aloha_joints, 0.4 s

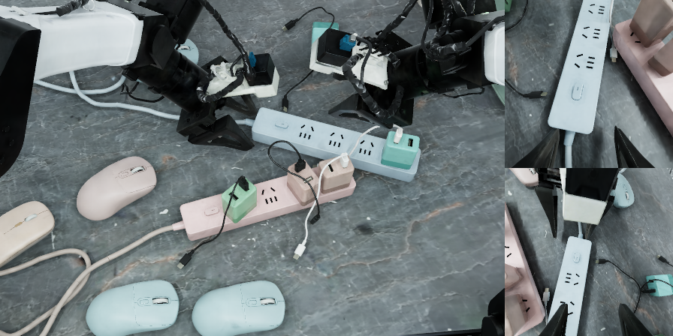R joints 7 90 51 -22 -35 -65, 336 -165 106, 33 62 -72, 95 -23 23, 47. L joints -32 132 92 -34 42 65, 348 -43 29, -18 -68 -71, -97 22 3, 57. Camera -119 -12 724, 50 -4 -87, -9 -100 0
[-0.553, 2.300, 1.601, -0.591, 0.739, 1.126, 0.63, 0.118, 1.565, 0.885, -0.378, -0.609, -1.136, 0.52]

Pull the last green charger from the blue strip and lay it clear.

[-0.556, 2.300, 1.612, -0.591, 0.730, 1.126, 0.62, 0.142, 1.620, 0.929, -0.435, -0.721, -1.057, 0.53]
